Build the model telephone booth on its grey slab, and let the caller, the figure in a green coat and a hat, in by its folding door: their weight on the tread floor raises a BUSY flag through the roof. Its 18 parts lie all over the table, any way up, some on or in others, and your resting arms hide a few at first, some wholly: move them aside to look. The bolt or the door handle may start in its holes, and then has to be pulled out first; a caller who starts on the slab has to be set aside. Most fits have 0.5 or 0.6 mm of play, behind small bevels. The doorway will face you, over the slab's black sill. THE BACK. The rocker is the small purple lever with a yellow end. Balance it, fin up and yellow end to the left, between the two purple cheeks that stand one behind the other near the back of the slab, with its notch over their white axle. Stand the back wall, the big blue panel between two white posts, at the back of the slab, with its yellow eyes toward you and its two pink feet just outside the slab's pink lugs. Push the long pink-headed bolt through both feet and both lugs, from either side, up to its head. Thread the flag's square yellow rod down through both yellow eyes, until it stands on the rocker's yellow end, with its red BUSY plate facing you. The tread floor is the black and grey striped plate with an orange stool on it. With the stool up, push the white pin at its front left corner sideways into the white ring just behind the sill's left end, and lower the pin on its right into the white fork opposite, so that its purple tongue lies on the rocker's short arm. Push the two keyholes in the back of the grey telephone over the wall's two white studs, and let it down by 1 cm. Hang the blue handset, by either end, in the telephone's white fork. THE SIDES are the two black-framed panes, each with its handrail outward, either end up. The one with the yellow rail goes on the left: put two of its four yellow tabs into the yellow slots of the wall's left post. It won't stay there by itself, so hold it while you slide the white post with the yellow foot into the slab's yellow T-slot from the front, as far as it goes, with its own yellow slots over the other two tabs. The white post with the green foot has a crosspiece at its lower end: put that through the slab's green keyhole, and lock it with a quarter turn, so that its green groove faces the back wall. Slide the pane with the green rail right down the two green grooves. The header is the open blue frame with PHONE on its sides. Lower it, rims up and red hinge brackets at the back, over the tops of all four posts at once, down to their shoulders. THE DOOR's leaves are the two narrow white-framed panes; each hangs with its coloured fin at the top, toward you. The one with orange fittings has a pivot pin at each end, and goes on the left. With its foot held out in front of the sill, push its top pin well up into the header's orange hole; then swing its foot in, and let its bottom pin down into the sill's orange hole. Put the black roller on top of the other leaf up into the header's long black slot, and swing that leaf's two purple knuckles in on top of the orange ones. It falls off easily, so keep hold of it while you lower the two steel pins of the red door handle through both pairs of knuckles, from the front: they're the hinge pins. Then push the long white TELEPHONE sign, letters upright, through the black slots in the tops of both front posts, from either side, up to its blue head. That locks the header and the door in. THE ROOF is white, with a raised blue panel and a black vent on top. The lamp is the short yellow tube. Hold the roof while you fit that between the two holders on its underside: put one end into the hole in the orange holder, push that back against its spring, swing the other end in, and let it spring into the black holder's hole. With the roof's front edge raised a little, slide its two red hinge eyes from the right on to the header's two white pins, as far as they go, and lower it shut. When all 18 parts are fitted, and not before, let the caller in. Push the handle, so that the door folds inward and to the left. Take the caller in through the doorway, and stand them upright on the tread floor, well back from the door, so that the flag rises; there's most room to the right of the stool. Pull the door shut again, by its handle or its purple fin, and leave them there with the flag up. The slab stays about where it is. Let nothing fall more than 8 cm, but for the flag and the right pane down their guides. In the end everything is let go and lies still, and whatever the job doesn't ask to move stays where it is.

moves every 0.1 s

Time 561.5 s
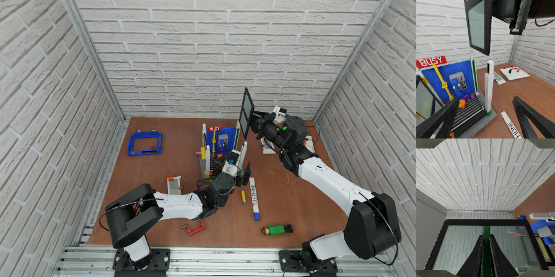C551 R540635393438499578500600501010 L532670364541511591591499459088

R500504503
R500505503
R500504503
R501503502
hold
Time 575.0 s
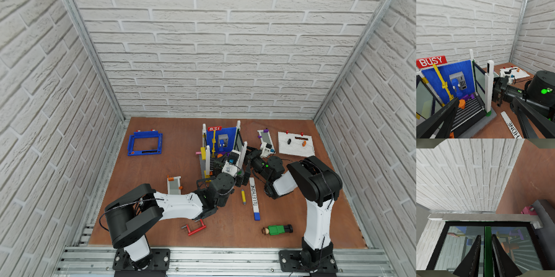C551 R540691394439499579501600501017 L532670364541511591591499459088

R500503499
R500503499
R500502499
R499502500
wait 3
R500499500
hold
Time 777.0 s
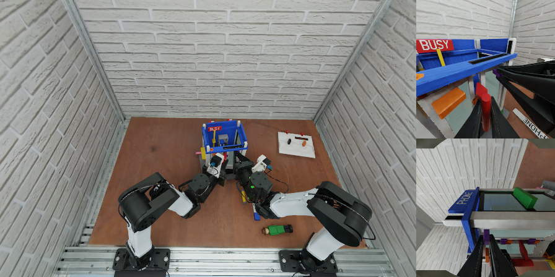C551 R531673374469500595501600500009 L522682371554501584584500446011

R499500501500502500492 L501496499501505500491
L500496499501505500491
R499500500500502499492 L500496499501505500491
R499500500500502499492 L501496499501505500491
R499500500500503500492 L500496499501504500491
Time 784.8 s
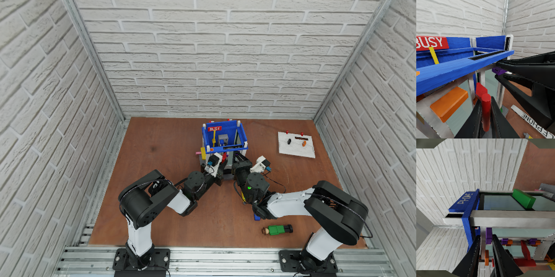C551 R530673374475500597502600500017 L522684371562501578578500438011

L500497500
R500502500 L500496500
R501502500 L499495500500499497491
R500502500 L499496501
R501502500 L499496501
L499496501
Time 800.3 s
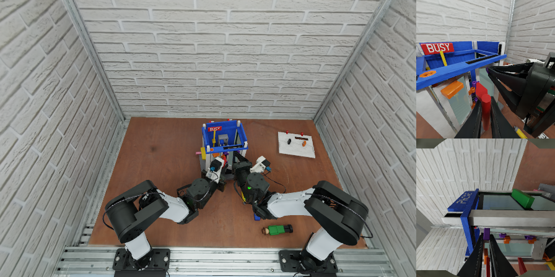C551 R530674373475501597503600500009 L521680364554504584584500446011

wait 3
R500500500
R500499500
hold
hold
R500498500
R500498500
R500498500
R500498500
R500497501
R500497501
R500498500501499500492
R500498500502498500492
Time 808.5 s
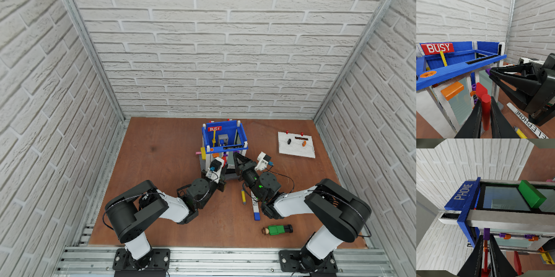C551 R530674372452495587502600507009 L521680364554503584584500446011

hold
R500501500499497500492
R501501500
R501502499500497500492
R500501499
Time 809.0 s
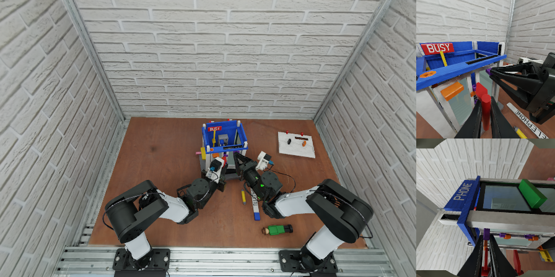C551 R531674372449495586501600506009 L521680364554503584584500446011

R500501500
hold
hold
hold
hold
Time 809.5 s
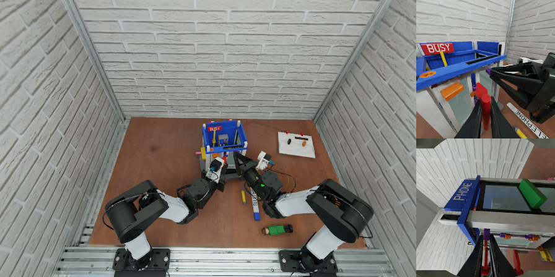C551 R531674372448495585501600507009 L521680364554503584584500446011

R500500500
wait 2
R500499500
hold
R500499501
R501499501
R501498501
R501498501
R501498501
R501498500
R500498500
R501498501
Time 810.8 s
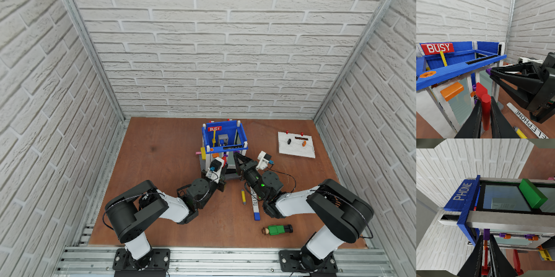C551 R531674372448495585501600506009 L521680364554503584584500446011

R501498501
R500498501
R500498501
R500498501
R500498501
R500498500
R500498500
R500498500500500501492
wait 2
R500498500499500501492
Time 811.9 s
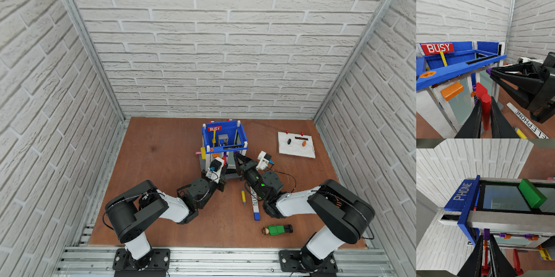C551 R531674372448496585502600506009 L521680364554503584584500446011

R500498500
hold
hold
hold
hold
hold
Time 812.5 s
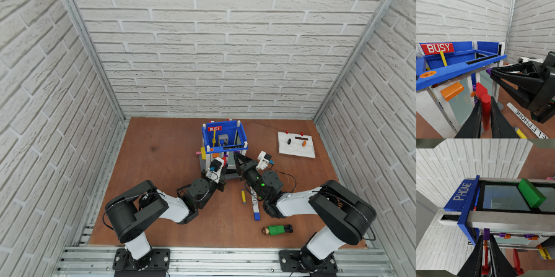C551 R531674372448496585502600505009 L521680364554503584584500446011

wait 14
R500498500
R500498500
R500497500
R500497500
R500497500
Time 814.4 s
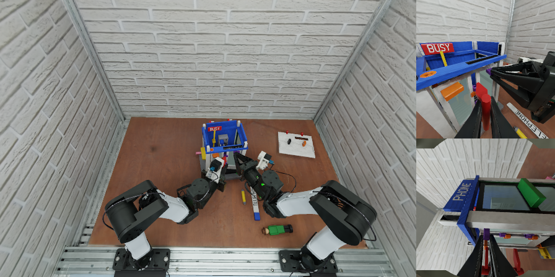C551 R531674372448497585501600504009 L521680364554503584584500446011

R500497500
R500497500
R500497500
R500496500
R500497500
R500497500
R500497500
R500497500
R500497500
R500497500
R500497500500499500492
R500497500
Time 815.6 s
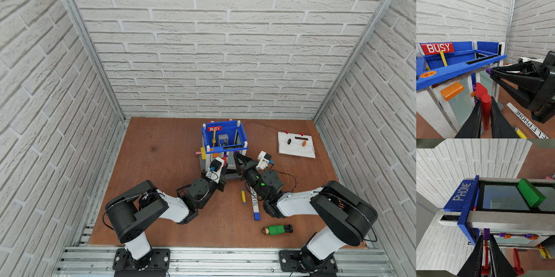C551 R531674372448498585502600504009 L521680364554503584584500446011

R500497500
R500498500
R500498500
hold
R500498500500499501492
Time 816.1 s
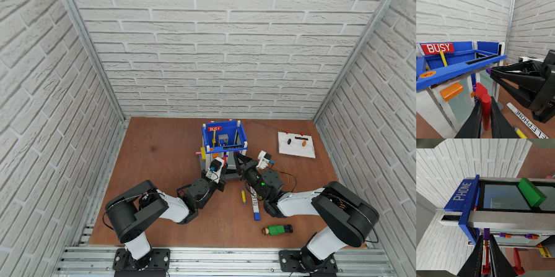C551 R531674372447498585502600504009 L521680364554503584584500446011

hold
hold
hold
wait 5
R500500500499499500492
hold
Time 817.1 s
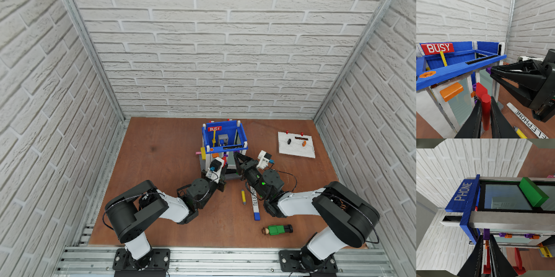C551 R531673372446498584501600504009 L521680364554503584584500446011

hold
hold
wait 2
R500501499499499499492
hold
hold
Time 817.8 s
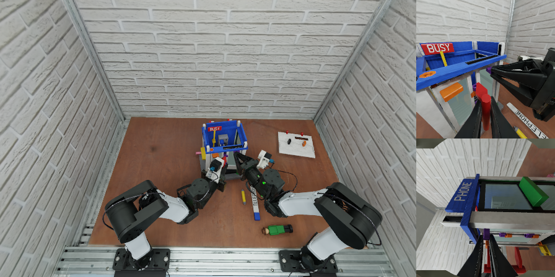C551 R531673372446499584501600503008 L521680364554503584584500446011

hold
hold
hold
R500501500
hold
hold
hold
R500501500
R500502500
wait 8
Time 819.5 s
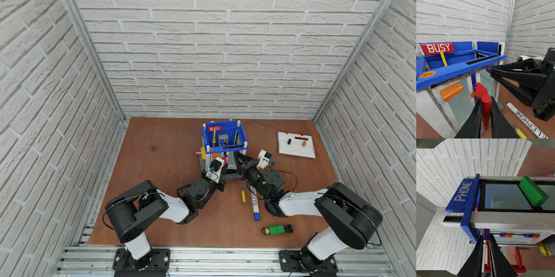C551 R531673372445498584501600503008 L521680364554503584584500446011

hold
hold
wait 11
R500501500499499500492
hold
hold
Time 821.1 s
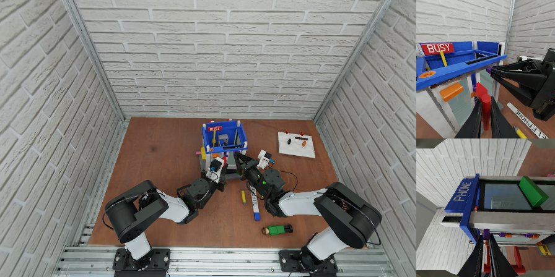C551 R531673372445498583501600503008 L521680364554503584584500446011

hold
hold
hold
R499502500
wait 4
R500501500
hold
hold
hold
R500502500
hold
hold
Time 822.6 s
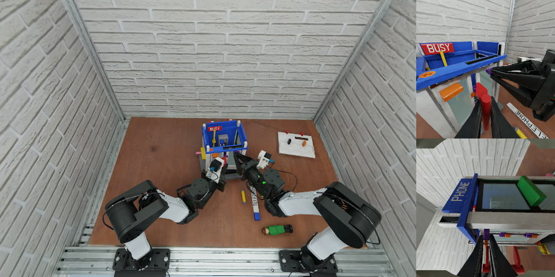C551 R531674372445499583501600502008 L521680364554503584584500446011

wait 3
L501500501
L501500502500499501491
L501500503
L502500503
L502500504
L502500505
L503500506499498501491
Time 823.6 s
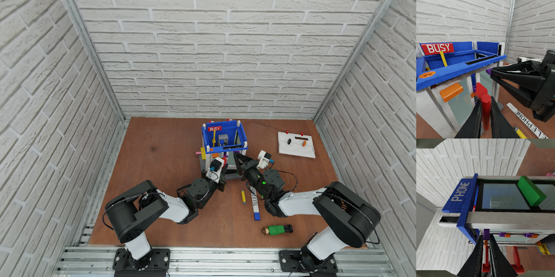C551 R531674372445499583501600502008 L521680364554503584584500446011

L503500506
L503501507
L502502506
L502502506499498501491
L502503507
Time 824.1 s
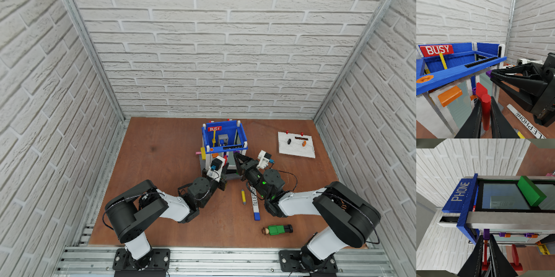C551 R531674372445499583501600502008 L522679364554503584584500446011

L502503507499497501491
L502503507499497501491
L502505508499497502491
L503507507499498502491
L503508507499498502491
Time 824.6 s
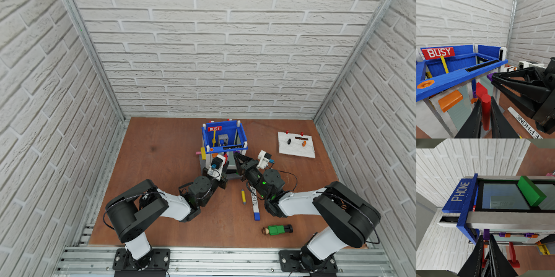C551 R531674372445499583501600502008 L522678366553502585585499447011

L502507507498498502491
L502505507499498502491
L502504506
L501505505
L501506505
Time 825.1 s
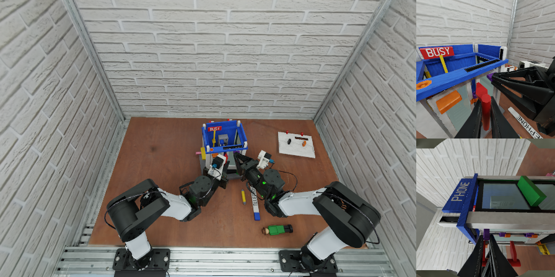C551 R531674372445499583501600502008 L523678366552503585585500448011

L501506505
L501506504
L500505503
L499503501
hold
